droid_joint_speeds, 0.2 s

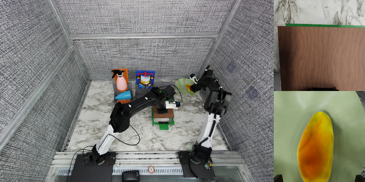R joints -20 134 115 -41 -12 -47, 553 -468 90, 54 2 -84, 43 -87 25, 81. L joints -56 129 125 -67 5 34, 275 -127 141, 12 -29 -95, -99 1 -12, 24. Camera -156 56 856, 66 1 -75, -1 -100 -2

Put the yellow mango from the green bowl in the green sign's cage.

[0.00, 0.00, -0.03, 0.02, 0.00, 0.00, 0.12, 0.00, 0.00, 0.00, 0.00, 0.00, 0.00, 1.00]
